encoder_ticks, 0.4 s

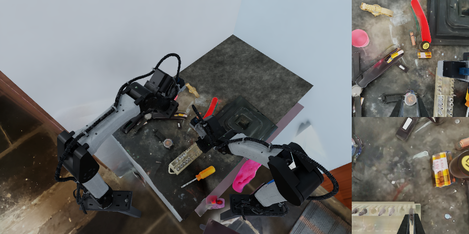R joints 39 88 43 -15 -2 -3, 266 -87 49, 36 34 -87, 68 -73 -1, 5. L joints -37 98 94 -55 7 1, 330 34 221, 32 -41 -86, -66 -75 11, 15. Camera -107 -3 936, 49 3 -87, 3 -100 -2
2487,3053,2534,1882,2020,2009,5,1626,3167,3112,1426,2130,2054,15

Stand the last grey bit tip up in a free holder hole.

2489,3062,2557,1835,2029,2011,20,1626,3166,3112,1426,2130,2054,15
